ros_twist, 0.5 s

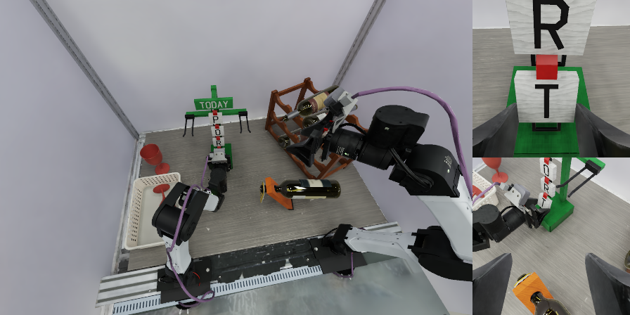R 244 -104 443, 73 62 -27, 65 -76 0, 69. L 448 110 113, 100 -10 0, -10 -100 2, 50. Camera -27 107 824, 53 -8 -84, -17 -99 -1

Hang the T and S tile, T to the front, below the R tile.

right_twist: {linear: {x: 0.000, y: 0.000, z: 0.000}, angular: {x: 0.00, y: 0.00, z: 0.00}}
right_gripper: {position: 0.070}
left_twist: {linear: {x: 0.000, y: 0.000, z: 0.001}, angular: {x: 0.00, y: 0.00, z: 0.00}}
left_gripper: {position: 0.042}
